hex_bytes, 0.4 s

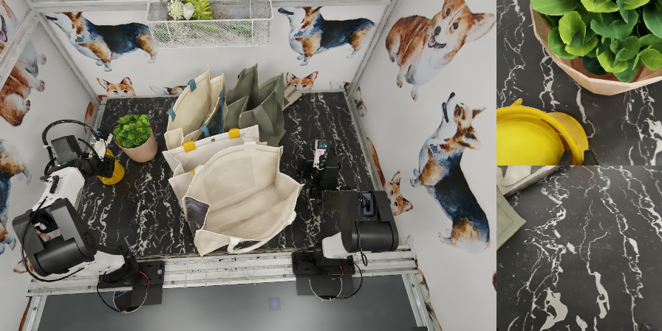R 247 859 510, -1 48 87, 100 4 -1, 91. L -474 810 470, 5 76 64, 97 11 -21, 9. Camera 921, 1 87 49, 100 -1 0

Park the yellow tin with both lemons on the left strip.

8008008008008008000007F97F68027FA8087FFFFF
